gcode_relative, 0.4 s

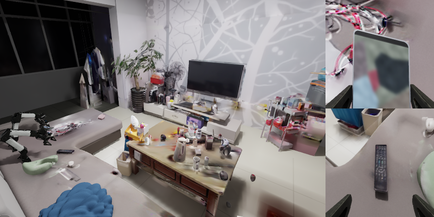R 288 -352 160, 47 -66 -58, -81 -59 1, 91. L 413 230 108, 29 -43 -85, -90 -42 -9, 80. Camera -233 -2478 1366, 73 55 -40, 60 -80 0

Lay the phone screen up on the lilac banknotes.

T1 G91 G1 X0.0 Y0.0 Z0.0 A0.0 B0.0 C0.0 S90.8
T2 G91 G1 X1.2 Y41.2 Z1.9 A0.0 B0.3 C1.5 S39.0
